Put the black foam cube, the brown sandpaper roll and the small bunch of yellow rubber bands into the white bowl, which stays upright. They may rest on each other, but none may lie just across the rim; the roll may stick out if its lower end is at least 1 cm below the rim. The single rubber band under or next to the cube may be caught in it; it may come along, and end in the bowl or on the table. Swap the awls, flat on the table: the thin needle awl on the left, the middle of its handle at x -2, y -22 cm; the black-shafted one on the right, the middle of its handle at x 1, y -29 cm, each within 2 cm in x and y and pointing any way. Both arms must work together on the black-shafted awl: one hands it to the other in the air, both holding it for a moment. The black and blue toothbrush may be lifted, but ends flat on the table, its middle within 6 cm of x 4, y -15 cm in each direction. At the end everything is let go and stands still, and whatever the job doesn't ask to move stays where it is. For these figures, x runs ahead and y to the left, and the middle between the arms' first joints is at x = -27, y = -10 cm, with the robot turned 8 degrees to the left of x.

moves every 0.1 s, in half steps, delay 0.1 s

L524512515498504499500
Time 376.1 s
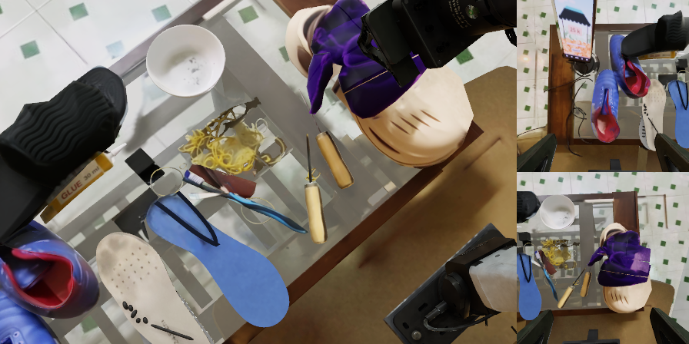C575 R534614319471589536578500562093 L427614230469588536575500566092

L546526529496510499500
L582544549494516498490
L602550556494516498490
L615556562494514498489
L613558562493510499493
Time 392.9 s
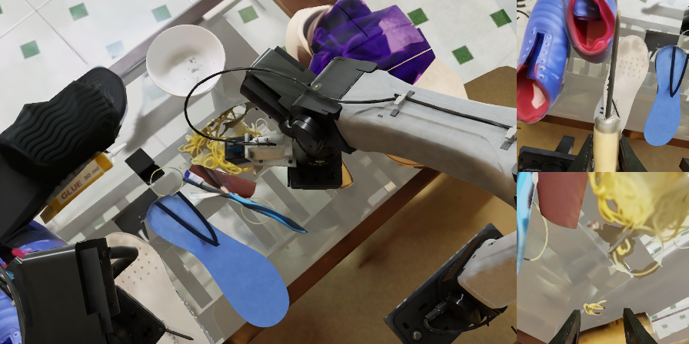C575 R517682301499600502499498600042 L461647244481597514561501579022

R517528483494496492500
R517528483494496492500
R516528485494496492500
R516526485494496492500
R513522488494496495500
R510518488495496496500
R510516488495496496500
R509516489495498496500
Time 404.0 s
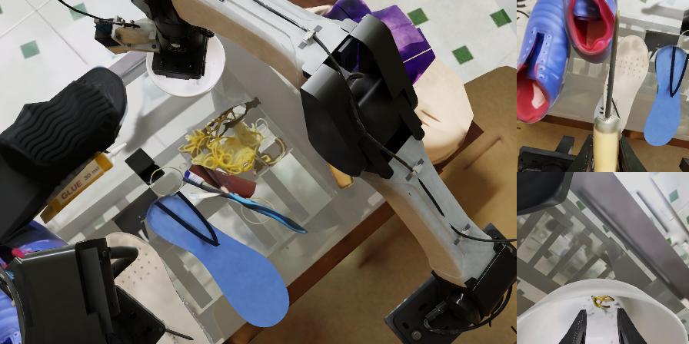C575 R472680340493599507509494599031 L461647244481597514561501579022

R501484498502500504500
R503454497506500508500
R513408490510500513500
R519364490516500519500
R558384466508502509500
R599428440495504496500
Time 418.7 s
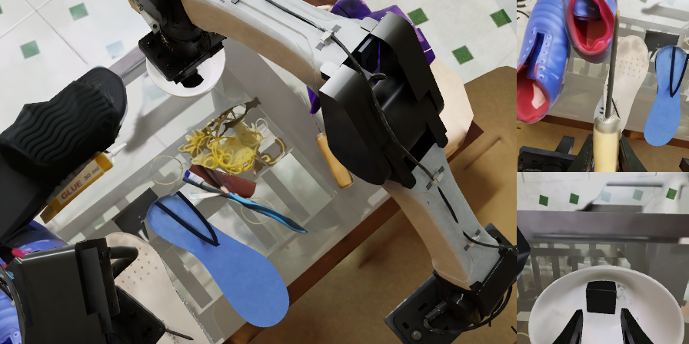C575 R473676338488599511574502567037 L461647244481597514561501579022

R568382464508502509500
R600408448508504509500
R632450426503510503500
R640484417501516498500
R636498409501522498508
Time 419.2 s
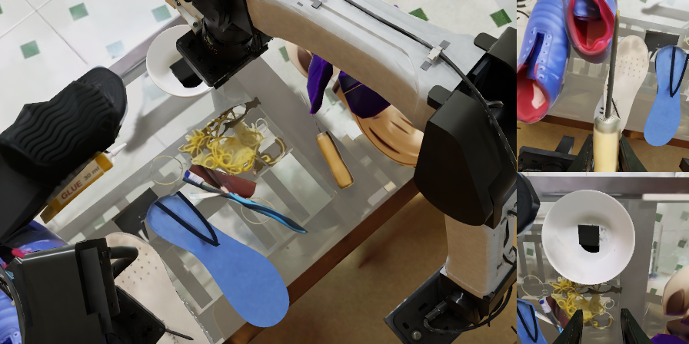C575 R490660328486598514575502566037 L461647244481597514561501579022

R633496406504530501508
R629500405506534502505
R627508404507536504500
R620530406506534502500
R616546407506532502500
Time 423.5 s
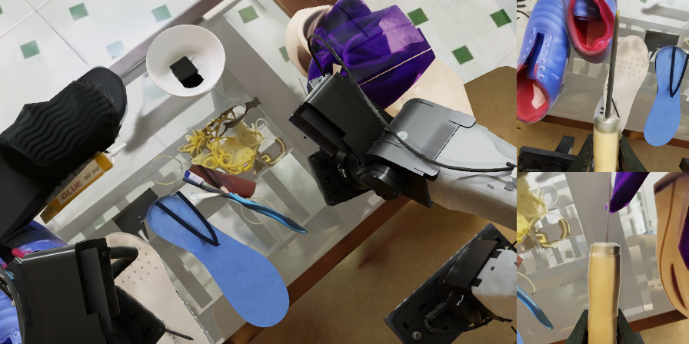C575 R527672297491597522591499541024 L461647244481597514561501579022

R491482508
R491482508
R491482508
R489482509
R491482508
R491484508
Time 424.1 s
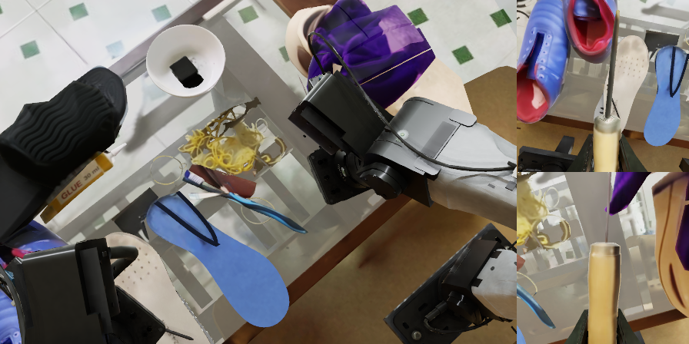C575 R527671298491597522591499540024 L461647244481597514561501579022

R492486506
R492486506
R492486506
R492486506
R492490506
R495494503
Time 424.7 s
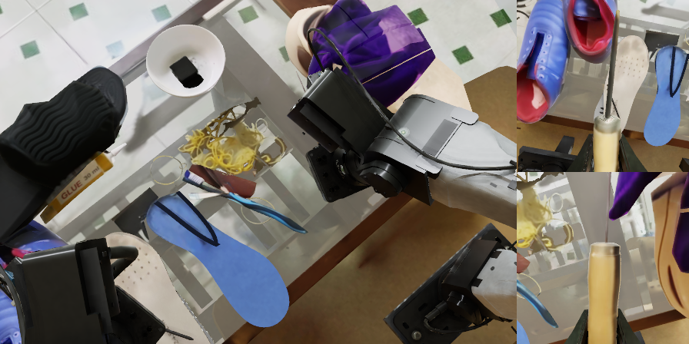C575 R526670298490597523591500540024 L461647244481597514561501579022

hold
hold
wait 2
R494514471494480500490
R487530441490460502490
R481552418487440502490
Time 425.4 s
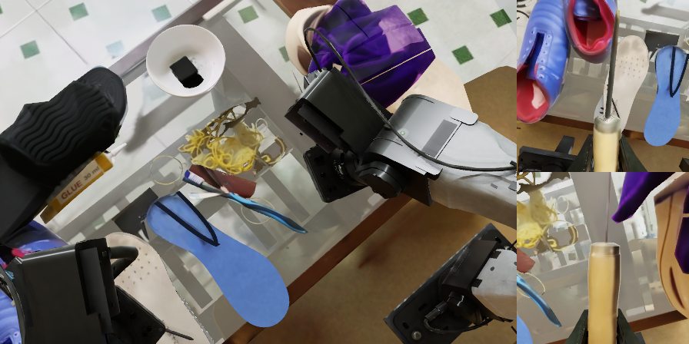C575 R524669297488597523590500544024 L461647244481597514561501579022

R481570402486430501490
R494590424485446495490
R510602448487468491490
R522588469488484490490
R526572472489490488490
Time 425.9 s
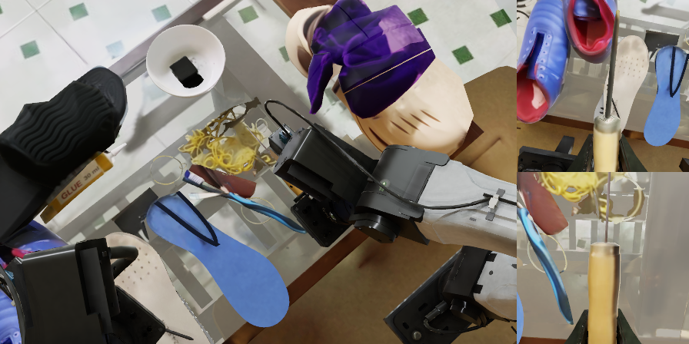C575 R520682286481597516573503569024 L461647244481597514561501579022

R518544479491492492490
R516530482491494495490
R511510491497498497490
R503494503503502503490
R503496503
R503496500
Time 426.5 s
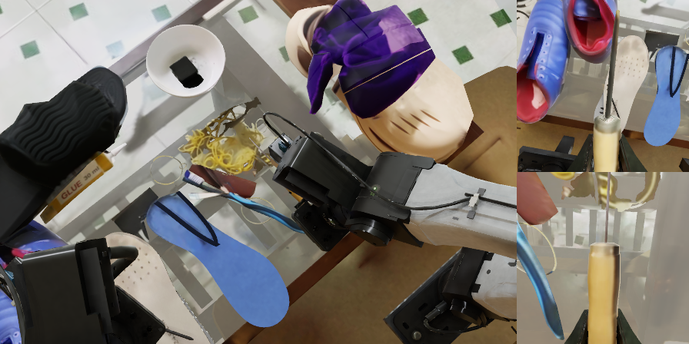C575 R520685286482597515572503570024 L461647244481597514561501579022

R506502500
R504504498
R505504497
R505504497
R505504497
R505504497
R505504497
R505504497
R507506498
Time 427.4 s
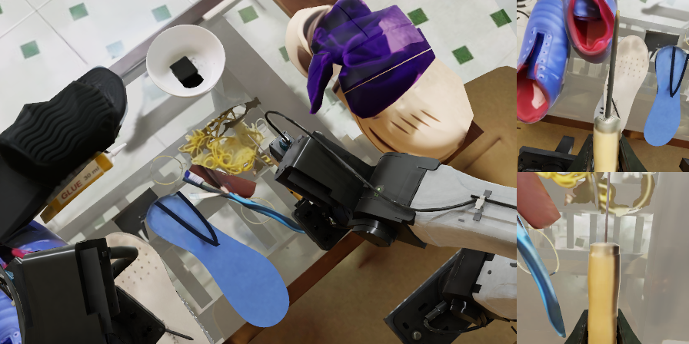C575 R520684286480597516572503569024 L461647244481597514561501579022

R507506498
R507506498
R507506498497500497514
R505506497497500497512
R505506497498500499508
R505506497
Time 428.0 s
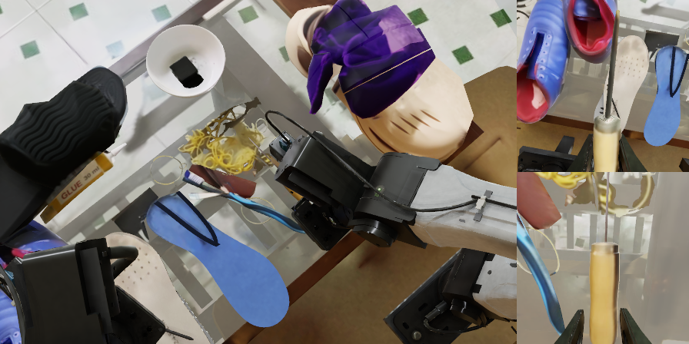C575 R520684286480597516572503569036 L461647244481597514561501579022

R505506497
R507506498
R511478493
R516450490
R503406490496502507500 L517506536511510481490
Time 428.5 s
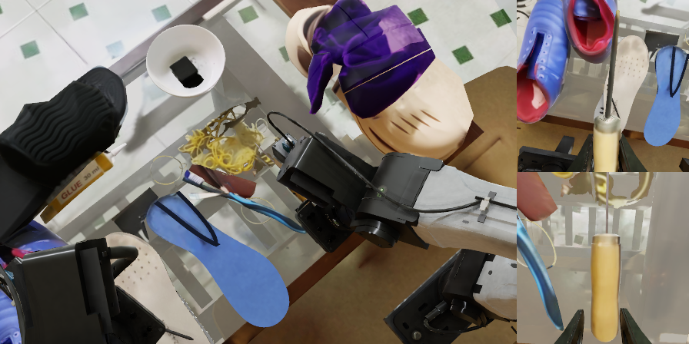C575 R523683285483597515572502569036 L461647244481597514561501579022

R484376494496504517500 L535514570524522463490
R452368488476508540507 L554510607544532440490
R425370480456512557507 L572504622555540423490
R410372470439514571510 L588498625563546414490
R403372456428512578507 L599498622565550408490
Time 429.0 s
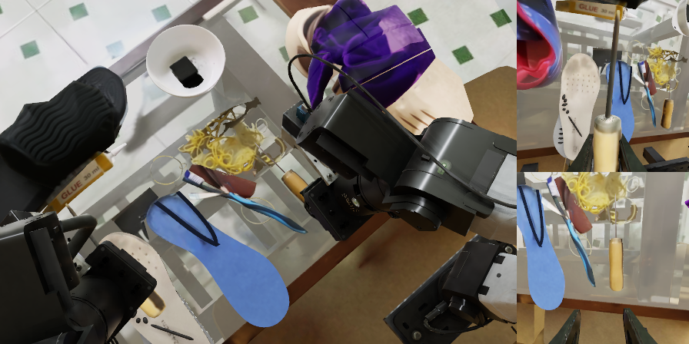C575 R518659284467594507574521564043 L464647263506590542565464567022

R397374448424512580510 L597498599554546412490
R388370446423510581507 L589496574543540419490
R398408447435506563505 L566486533526526446490
R414450447446504541500 L543478500512514468490
R451486456460500519500 L525480490504508483490
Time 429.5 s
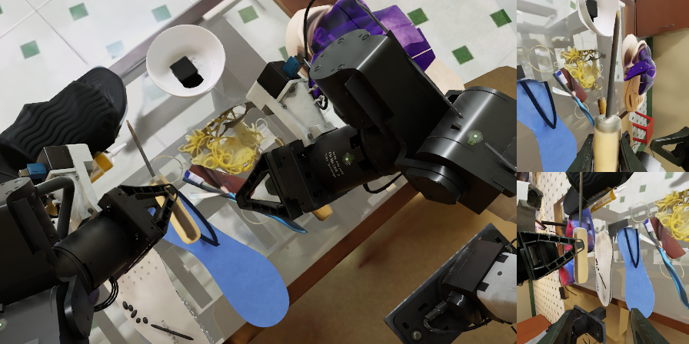C575 R497637280425564485554573542055 L475647282549561563552422535022

R485514466467498501500 L515484492503506490490
R499516483480500496500 L514486493504504493490
R498508490489498498500 L511486493504504493490
R499510492491496498500 L511488493504504493490
R499510492493496499500 L511488493504504493490
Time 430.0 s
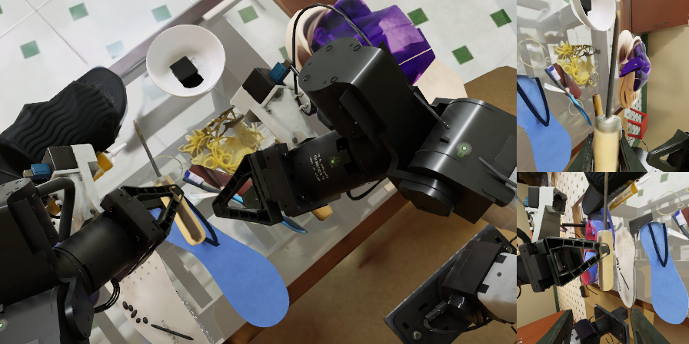C575 R493635277421558479550580531056 L477646282551559562550420534022

R499508492493496499500 L511488493504502493490
R499510492493494499500 L509488492502502494490
R499508492494494500500 L508488494502502494490
R499508492494494500500 L510488495502504494490
R498510493494494500500 L510490495502504494490
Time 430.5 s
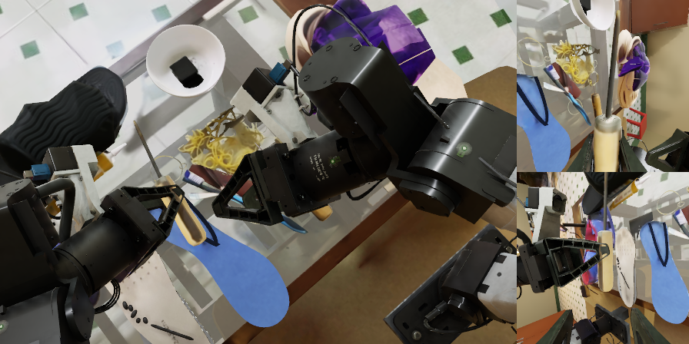C575 R493635276421557479550581531056 L477646282552559562550420534022

R498510493496494499500 L510488495502504494490
R498510493496496499500 L510488495502504494490
R498510493496496499500 L508488497502504494490
R498510493496496499500 L508488497504504495490
R498510493496496499500 L508488497504504495490
R498510493496496499500 L508488497504504495490
R480536493494496495500 L508488497504504495490
R463564494494496492500 L508488497504504495490
R452582488491498489500 L508490497504502495490
R451584484492500488500 L505490497
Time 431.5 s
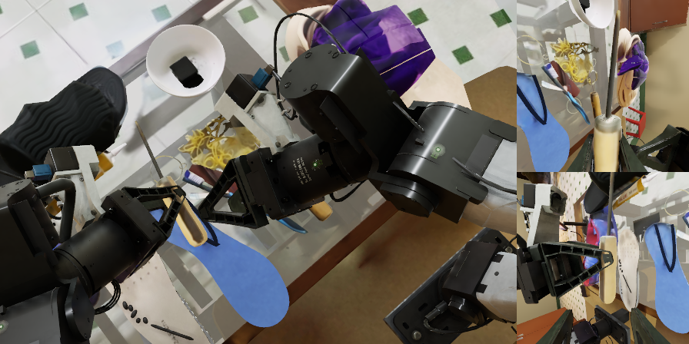C575 R488639276421557476549581532056 L477646281553558562549420533022

R458566485493502489500 L503494497
R467556490495504490500
R483538498497506492460
R495526503498506493460 L507502498
R502522507498506493478 L507500498
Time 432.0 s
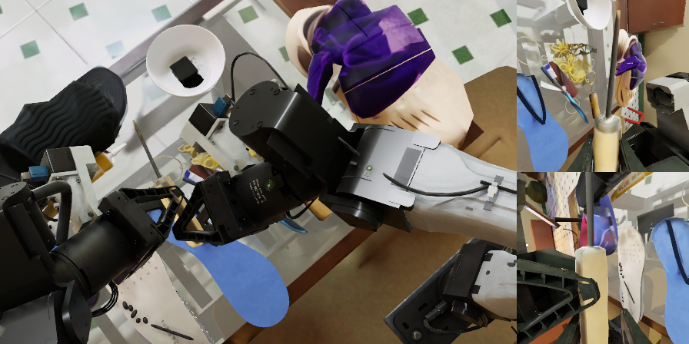C575 R479647271422556472548582531029 L477645281553557563549419533022

R508530512501508490492 L504496501
R508530512499508489492 L504494501
R508530512499508489492 L504494501
R508518512501508493490 L504494501
R508504509501506496490 L504496501
R508506509501506496490 L504494501
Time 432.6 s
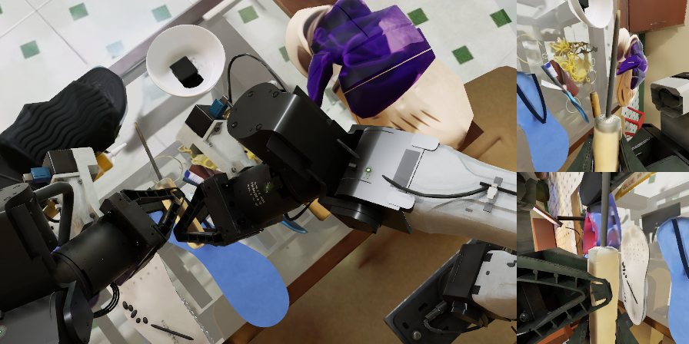C575 R479646271422556472548582531021 L477645281553558562549419533022

R507506511501506496490 L504496501
R507506511501506496490 L504496501
R507506511501506496490 L504496501
R508506509501506496490 L504496501
R508506509501506496490 L504496501
R505506510503506497490 L502496501
R503506508 L502496501
R503508508
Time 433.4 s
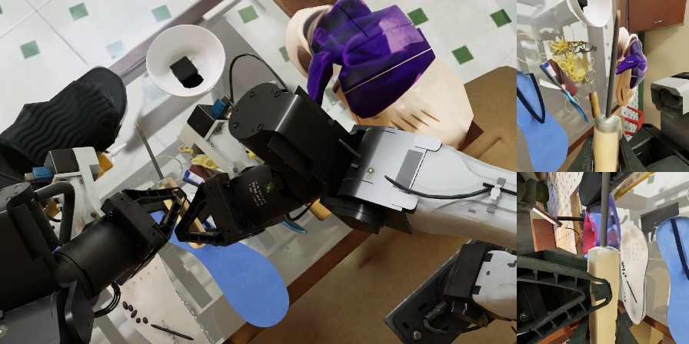C575 R479646271422556472548582531021 L478645281553557562548419533022

R505508510
R505508510501504496490
R503508508
R503508508
R503506508
R503508508 L500498500500500500531
R503506508 L500498500500500500531
R501504508 L500500500500500500518
R500500506 L497504500
R500500506 L496508502
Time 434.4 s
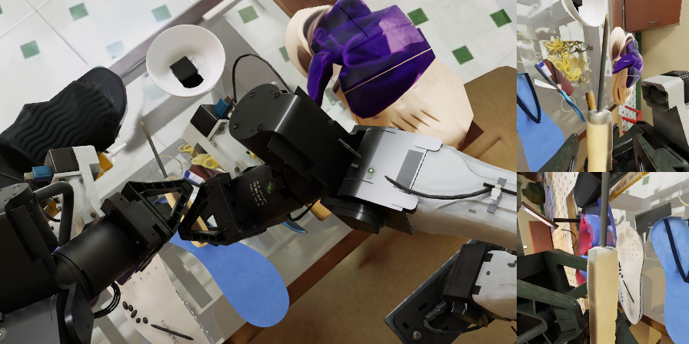C575 R480647272423558474550581530021 L478644281555555563547418531051

R499500504 L494508500
R499500504 L479490479
R499500504 L460472458496498505500
R499500504 L440462432475486523491
R499500504 L432454423459478544491
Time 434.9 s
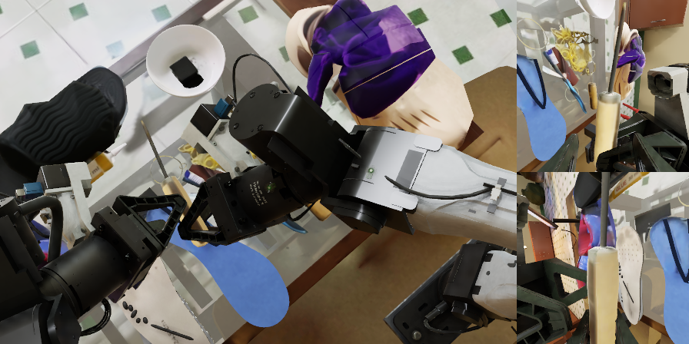C575 R480647272423558474551581530021 L476642274555558559543419540050

R524508518509498492490 L434476430442470564488
R548518530518494482490 L430504440431464575492
R582524552536484470490 L434530451430462569492
R593514569551474468490 L437536459434462562495
R601512584566466467490 L441536476452470546500
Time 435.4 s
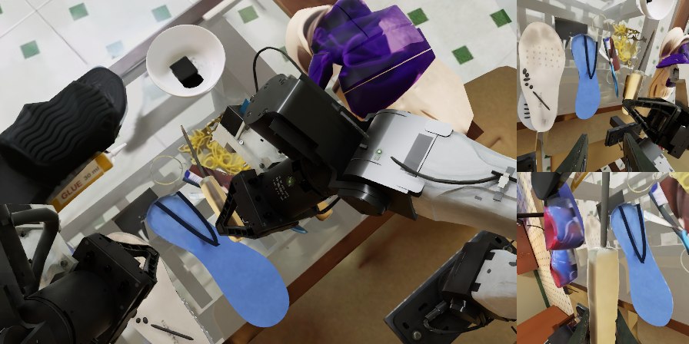C575 R493655275438574474567567532021 L471636260526588539554453570033

R605516590570460465490 L449528488470480532500
R613526592571456458490 L461520493482488521500
R619530594570456452490 L473514495487494515500
R616542595566458454490 L477514496487496512500
R616556589560462454490 L481514497488498511500
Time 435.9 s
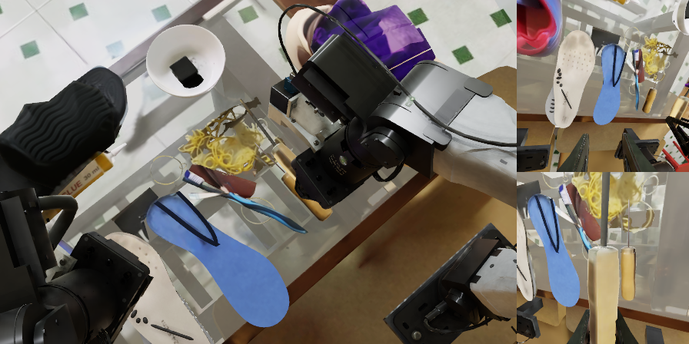C575 R517662290468595494572529563021 L467638259512595529551469580032

R597574562541472464490 L481514497488498511500
R572578538525480474490 L483514498489498509500
R541550520513486485490 L483514498489498509500
R523524507506490490490 L483512498489500509500
R510508503502492494490 L483514498489500509500
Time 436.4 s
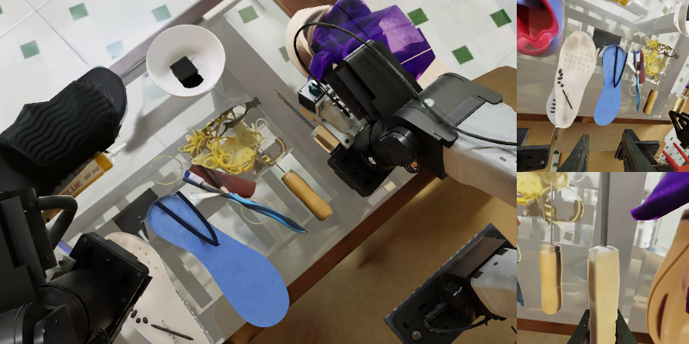C575 R531674300484598512566502575021 L467638258511595529551469580032

R507508501 L483512498489500509500
R506506500 L483514498489500509500
R506508500 L483512498489500509500
R506506500 L483512498489500509500
R506506500 L483514498489500509500
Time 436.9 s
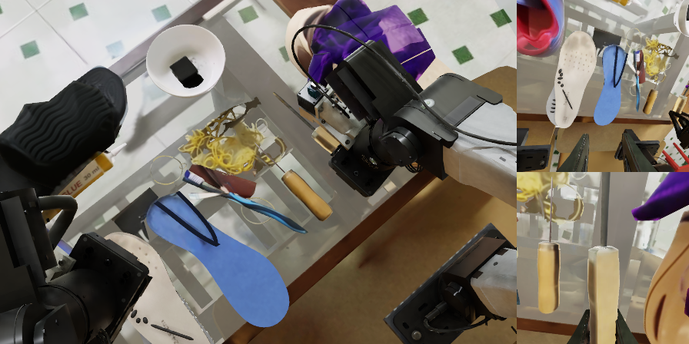C575 R531674300484598512564501576021 L467638258511595529551469580032

R506506500 L483512498489500509500
R506506500 L483512498489500509500
R506506500 L483514498489500509500
R506506500 L483514498489500509500
R504506498 L483514498489500509500
R501506498 L483512498489500509500
R501504498 L483514498489500509500
L486510498491500508500
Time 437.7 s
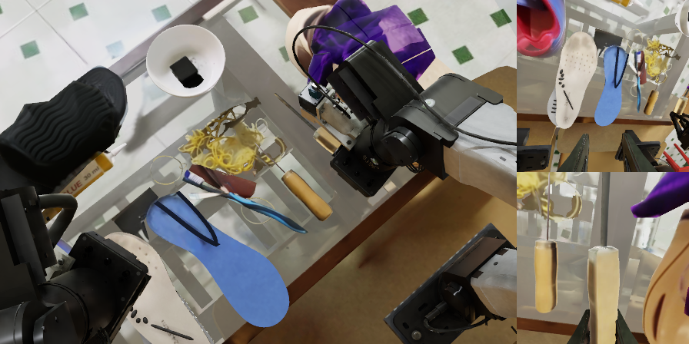C575 R532674300485598512564500577021 L466639258511595528551470581032

L489508498492500506500
L489508498492500506500
L489510498492500506500
L489508498492500506500
L489508498492500506500
L489508498492500506500
L489508498492500506500
L489510498492500506500
L492508501495500506500
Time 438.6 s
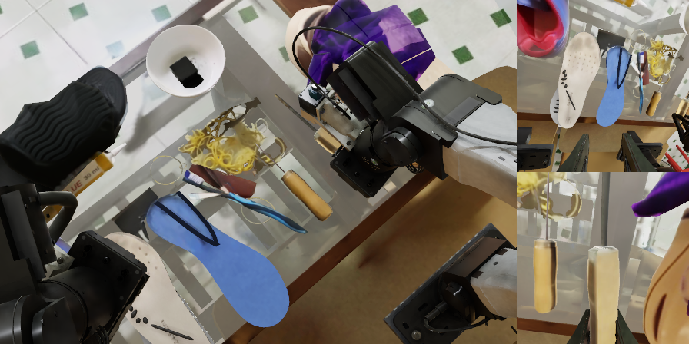C575 R532675300485598512564500577021 L466639258510596527551472582032

L493506499496500505500
L493506499496500505500
L494506500
L494506500
L494506500
L494504500
L494506500
L494504500
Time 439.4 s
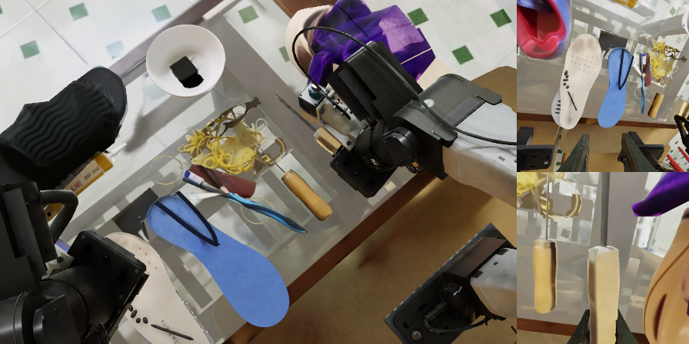C575 R532675300485598512564500577021 L465639258509596526551473582032

L496504499
L497504500
L497502500
L497502500
L497502500
L497502500
L497502500
L497502500
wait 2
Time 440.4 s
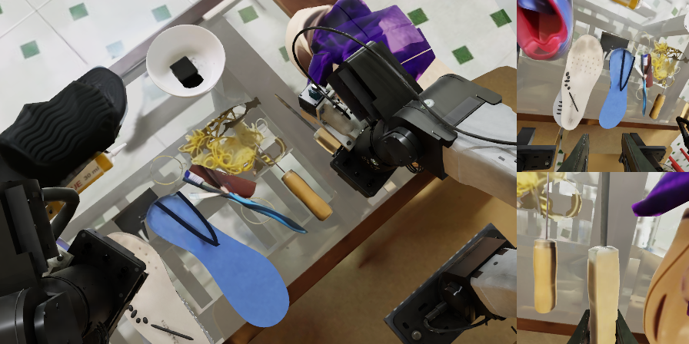C575 R532675300485598512564500577021 L465640258508597525551475582032

hold
hold
R500524500498504499490
R501548498496508499490
R505560494494506498490
R507558492494506498490
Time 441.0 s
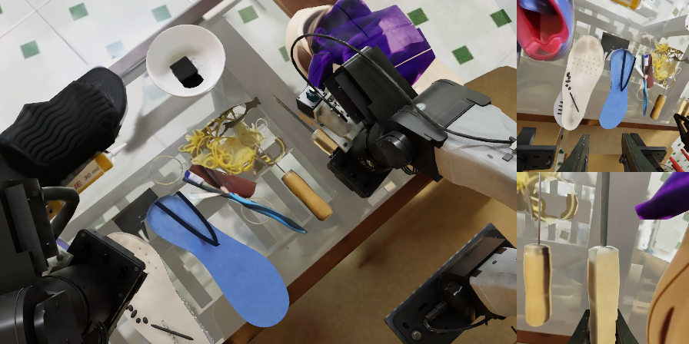C575 R532680301485598512565500576021 L465640258507597525551475582032

R504540495
R504528495
R501508498502502501490
R500500500503498503490
R503500497
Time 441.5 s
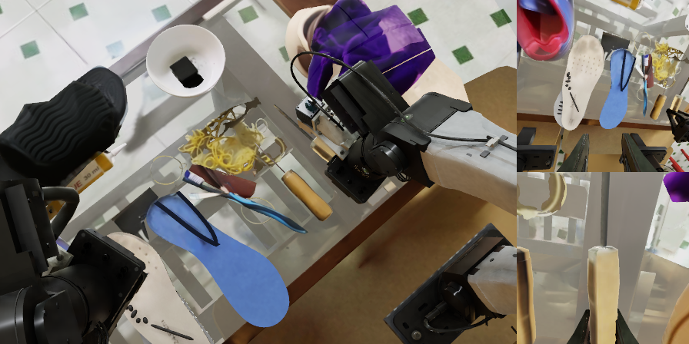C575 R532686301486598512565500576021 L465640258507597525551475582032

R501502496
R503502497
R503502497
R503502497
R503502497
R503502497
R503502497
R503502497
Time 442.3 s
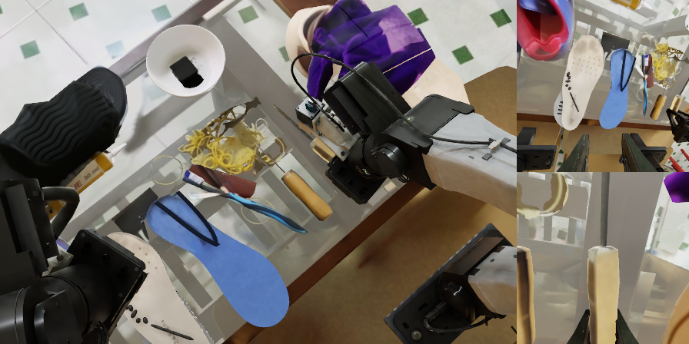C575 R532686301485598513564500577022 L465640258507597525551475582032

R503502497
hold
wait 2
R503502497498502499515
R503502497498500499515
R501502496498500499511
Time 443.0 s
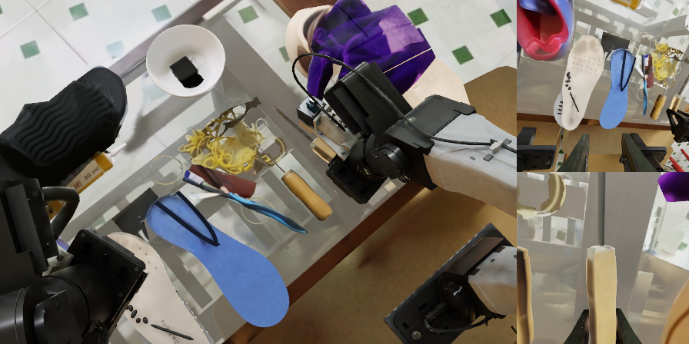C575 R532686301485598514565499576030 L465640258507597525551475582032

R498502493
R498502493
R498502493
R501468490 L521516515494498500500
R505432485 L545530531489496501500
R502380494 L575552554480490504500
R482334521514500515500 L589564571475480508500
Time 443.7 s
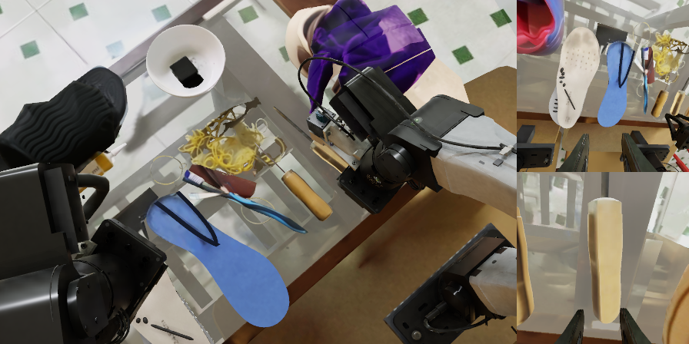C575 R538683295492600506565501576035 L471643261508598520554479582032

R485312548518498518500 L597572581474474509500
R499312560517496517500 L597576581474470509500
R518336592517488517508 L591584575478470510500
R533358618518482518508 L588588570482472508500
R534394614514476515508 L571582553489476507500
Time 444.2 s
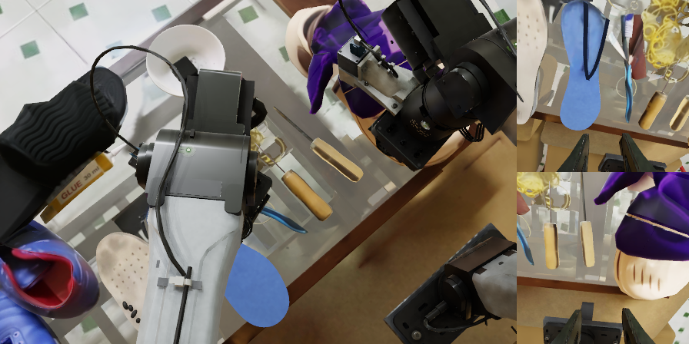C575 R542650305488599511568500573041 L494659278504600501550497587032

R527412597512472513505 L553572543495480506500
R506438561511474512500 L525540526500484506500
R493458533511480509500 L505518515502488504500
R485470514509486508500 L493502508505492504500
R485474511509492508500 L492502509505494504500
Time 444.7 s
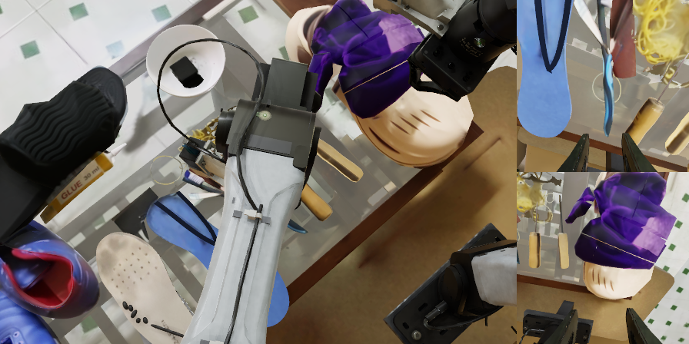C575 R549641318484598511561501579047 L504671284502600496544503590032

R487474512508496507500 L492502506503494503500
R487474512508496507500 L492502503502494501500
R487474512508498507500 L495502503
R487474512508498507500 L495502503
R487474512508498507500 L493502505
R487474512508498507500 L495502503
R487474512508498507500 L495502503
R487474512508498507500 L493502505
R489480509505498507500 L493502505
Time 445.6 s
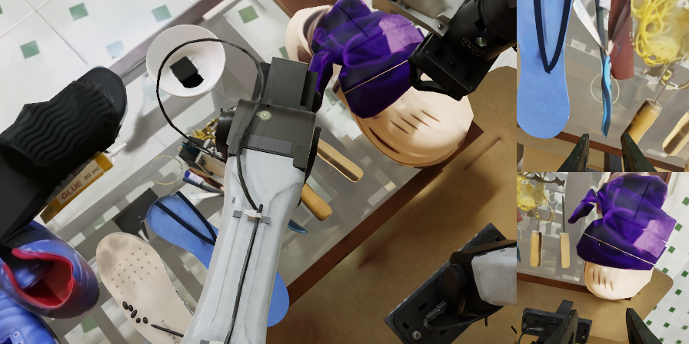C575 R548639319483598512560501580047 L504671284501600497543502590032

R493488505 L493502505
R496494502 L495502503
R497498500 L495502503
R499498502 L495502503
L495502503
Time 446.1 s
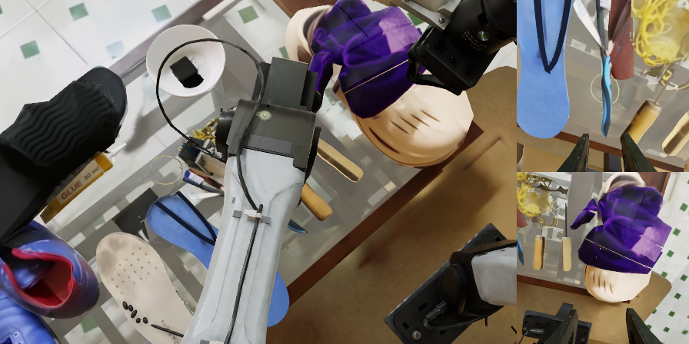C575 R547638319480597513559501581047 L504671284501600497543502590032

L495502503
L495502503
L495502503
L496502502
L497502500
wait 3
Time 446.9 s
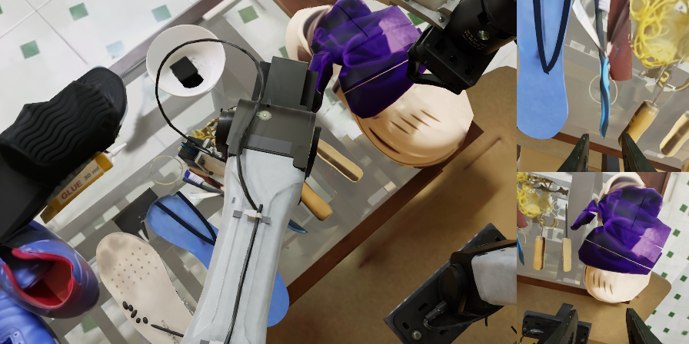C575 R547637320480597514559501581047 L504671285501600498542501591032

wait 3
L499532489496502502500
L498564480492502503500
L498576475489502504500
L498574480492500503500
L499558486493500502500
L500544484493500502500
